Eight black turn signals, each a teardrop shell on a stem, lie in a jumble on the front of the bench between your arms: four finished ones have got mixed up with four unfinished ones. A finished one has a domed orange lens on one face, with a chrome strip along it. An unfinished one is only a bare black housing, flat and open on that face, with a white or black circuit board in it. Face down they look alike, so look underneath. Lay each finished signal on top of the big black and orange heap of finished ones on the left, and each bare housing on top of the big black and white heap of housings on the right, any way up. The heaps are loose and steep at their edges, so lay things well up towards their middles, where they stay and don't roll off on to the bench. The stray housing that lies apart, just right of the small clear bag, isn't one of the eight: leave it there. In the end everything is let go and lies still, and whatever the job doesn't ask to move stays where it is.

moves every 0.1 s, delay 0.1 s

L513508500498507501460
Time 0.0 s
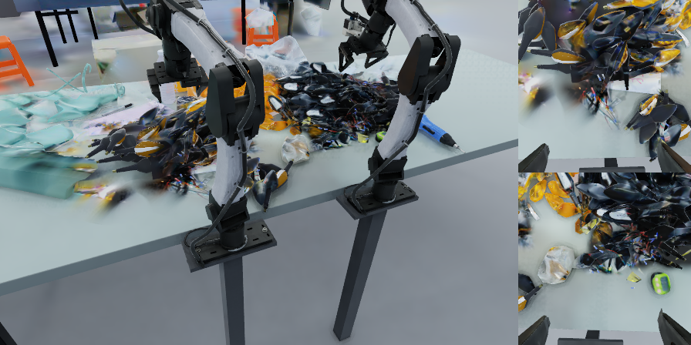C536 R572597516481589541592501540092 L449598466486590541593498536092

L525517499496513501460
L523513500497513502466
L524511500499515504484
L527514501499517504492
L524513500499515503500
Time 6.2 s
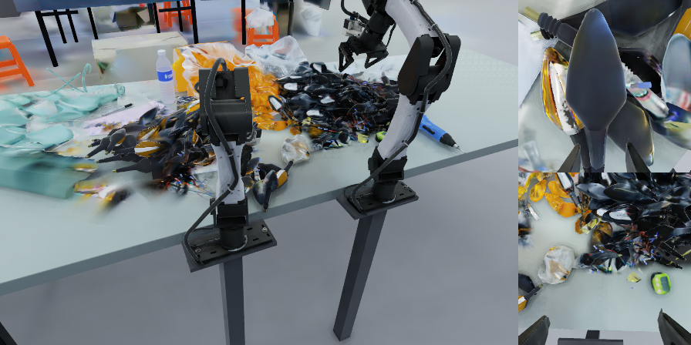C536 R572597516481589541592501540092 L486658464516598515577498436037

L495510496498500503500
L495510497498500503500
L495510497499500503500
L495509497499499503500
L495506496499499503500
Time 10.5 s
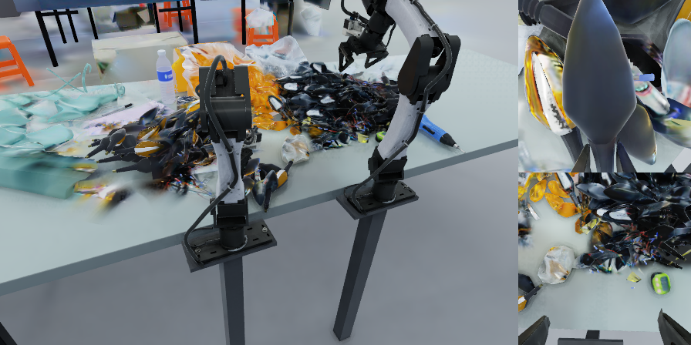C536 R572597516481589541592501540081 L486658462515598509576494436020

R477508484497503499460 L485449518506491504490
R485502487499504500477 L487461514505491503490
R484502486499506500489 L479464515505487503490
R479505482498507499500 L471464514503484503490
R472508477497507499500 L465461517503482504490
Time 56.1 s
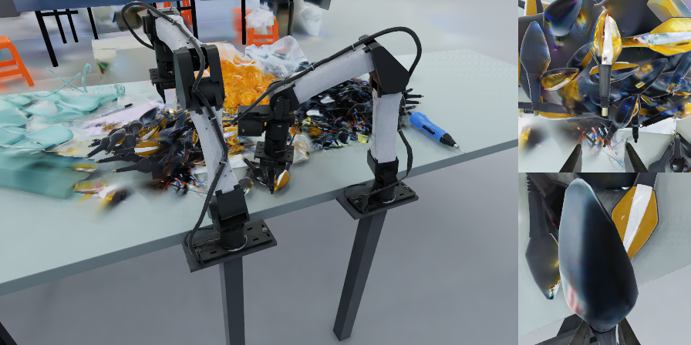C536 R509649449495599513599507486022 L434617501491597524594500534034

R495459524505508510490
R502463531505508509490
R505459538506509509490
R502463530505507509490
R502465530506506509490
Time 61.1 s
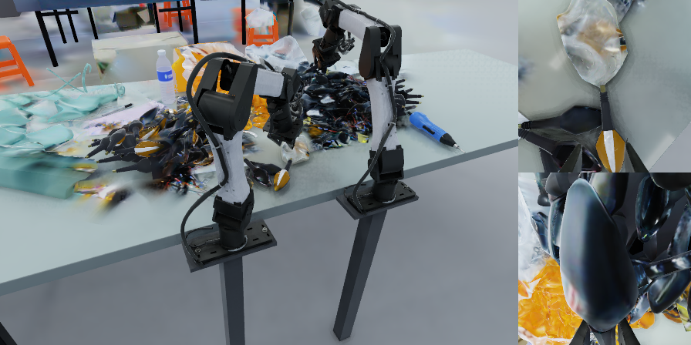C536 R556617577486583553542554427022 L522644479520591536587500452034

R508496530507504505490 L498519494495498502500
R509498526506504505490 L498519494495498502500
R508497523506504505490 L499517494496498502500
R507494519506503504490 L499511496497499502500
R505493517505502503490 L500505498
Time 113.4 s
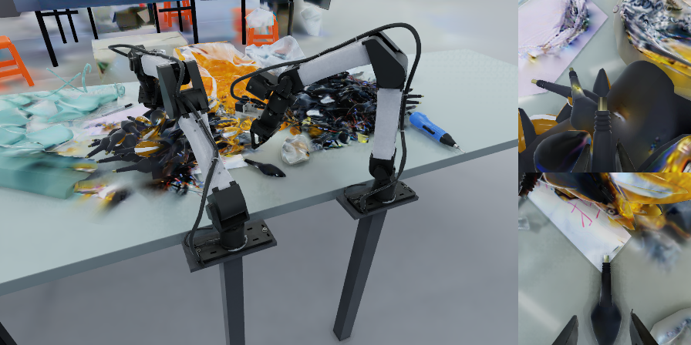C536 R499648487463591518548503588042 L415640534496583555600502504021

R504540498501501495500 L500500500500500501513
R505545498500501494500 L495501499500498503500
R501545499501501496500 L494500499500498503500
R501539499501502496500 L494501499499498503500
R504535498500502495500 L494492494499498503500
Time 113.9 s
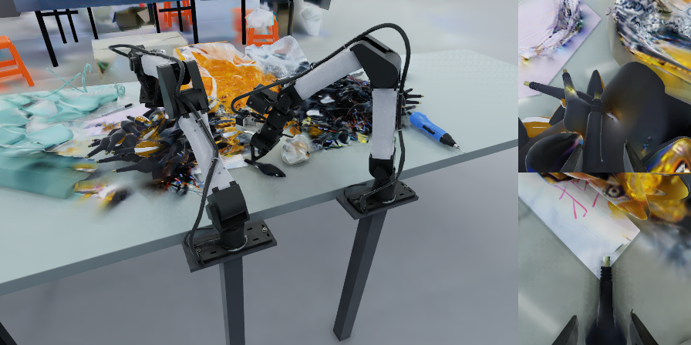C536 R499661487463591517548503588042 L417640534499583556600499502033

R502527500501502497500 L494482489499498504500
R501523501501501497500 L495470483500498504500
R502521500501501496500 L497457479501498504500
R501518500501501497500 L498454481502499504500
R501514500502501498500 L500446480504499505540
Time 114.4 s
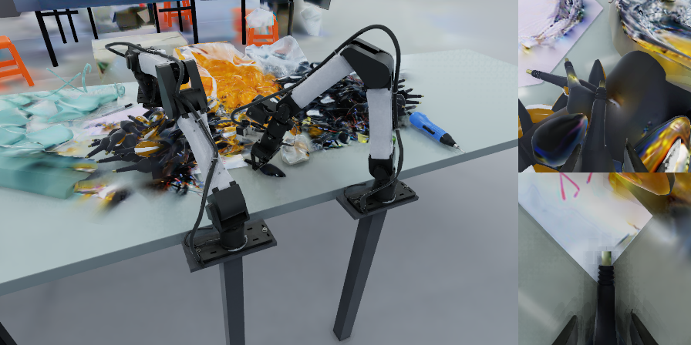C536 R500668486465592517548503588042 L416638529500585552600498503034

R502512500502501497500 L502446479505499506540
R502511500501501497500 L504449478504500505536
R501510501501501497500 L504459482503500504518
R500509501501501497460 L504469484503500503508
R499508501501501497460 L504473486503500503500
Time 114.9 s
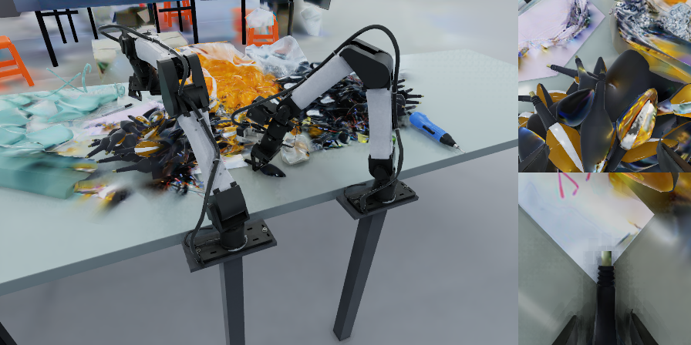C536 R500668486464592517548503588032 L417625523498584554600500504091

R498507502502501497478 L506473484502500503500
R497506502502501498478 L508475483
R497505502501501498479 L507480485
R497504502501501497490 L506484485
R496504502502501498490 L506487485
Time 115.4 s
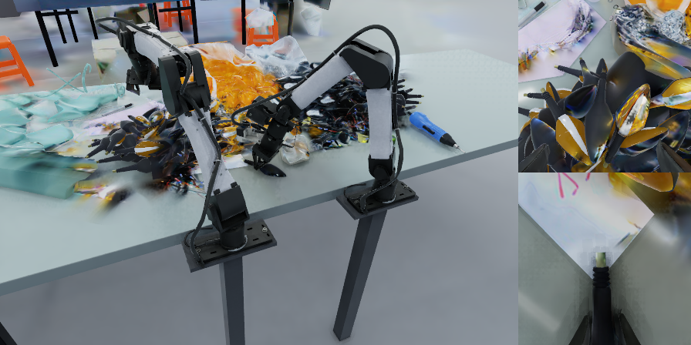C536 R500668486465592517548503588023 L417619520496583555600502504091

R494503503 L507486485
R494503503 L507485486
R494503503 L507486489
R494503503 L506488491
R494503503 L506490491
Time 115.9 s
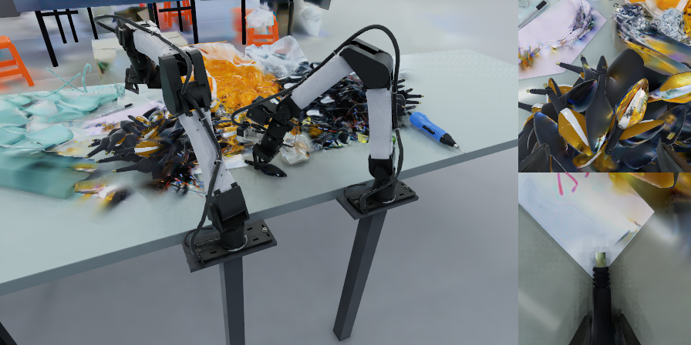C536 R500668486465592516548502588023 L417618518496583555600502504091

R494503503 L506491492
R495503503 L506490492
R497503503 L506491492
R499503502 L506490492
R501503501 L506490492
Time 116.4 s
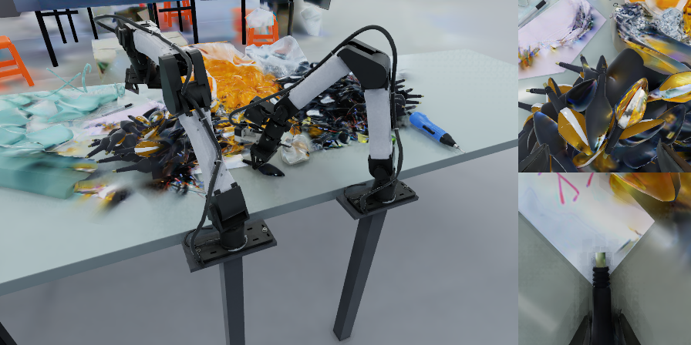C536 R499668487466592518548501588022 L417618517496583555600502504091

R501503500 L506490492
R501503500 L506490492
R501503500 L506490492
R501503500 L506490492
R501503500 L504491494
R501503500 L502494497
R501502500
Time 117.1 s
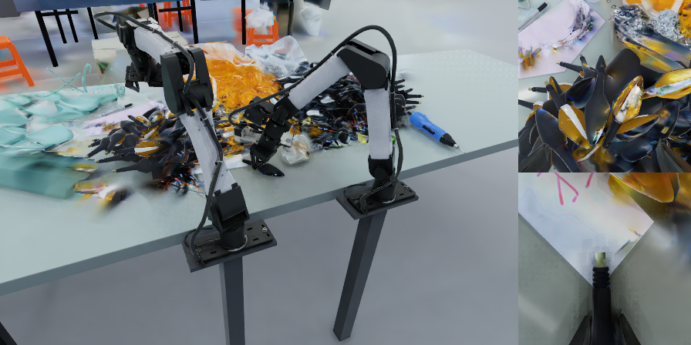C536 R498668487466592519548500587022 L419615516495583556600503504091

R501502500 L500503499
R501502500 L500503500
R501503500 L500503500
R501502500 L500503500
R501502500 L500503500
R501502500 L500503500
R501502500 L500503500
R501502500 L500503500
R501502500 L500503500
R501502500 L500503500
R501502500 L500503500
R501502500 L500503500
R501502500 L500502500
R501502500
R501502500
R501489501
R500476503
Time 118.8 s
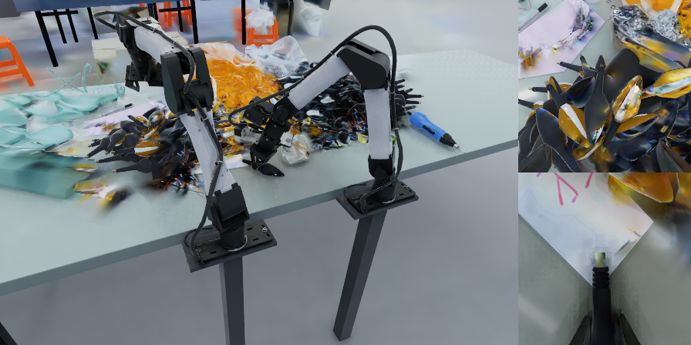C536 R499668487466592518549500587022 L419615516495583556600503504091

R498453506
R492431510503498504490
R493415518506494508490
R493430517507494510490
R499431522508492509490
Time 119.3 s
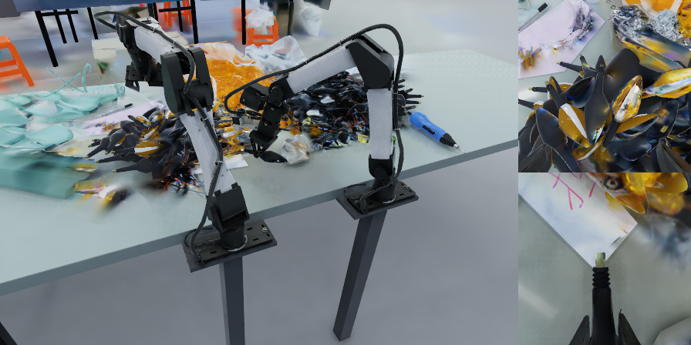C536 R499654488472594517547498588022 L419615516495583556600503504091

R512437527508489506490
R520431537509487506490
R526428544511485508490
R528430545511483508490
R527442538510483507490
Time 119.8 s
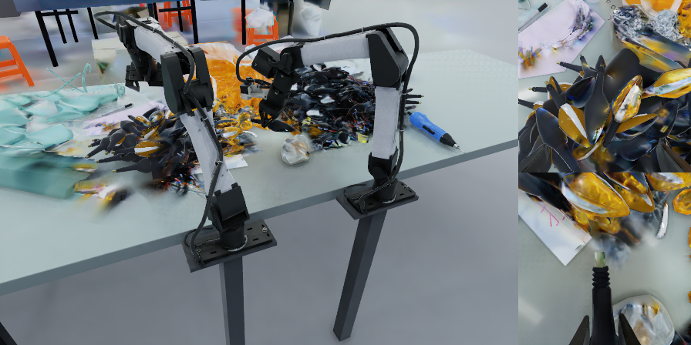C536 R507635503469593522541492591022 L419615516495583556600503504091

R523451531509483506490
R521457525508484506490
R514463517507486506490
R514466518507487506490
R517467521507487505490
